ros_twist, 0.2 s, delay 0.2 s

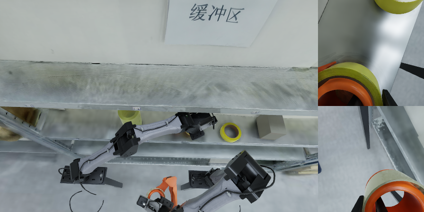R -116 -31 67, 24 49 -84, 91 -42 0, 17. L 230 -254 54, 15 -42 -90, -94 -35 1, 30. Camera -80 -45 893, 48 0 -88, 3 -100 2

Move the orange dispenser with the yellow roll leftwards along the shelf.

right_twist: {linear: {x: 0.000, y: 0.000, z: 0.000}, angular: {x: 0.00, y: 0.00, z: 0.00}}
right_gripper: {position: 0.000}
left_twist: {linear: {x: -0.005, y: -0.001, z: 0.001}, angular: {x: -0.02, y: 0.00, z: 0.00}}
left_gripper: {position: 0.000}
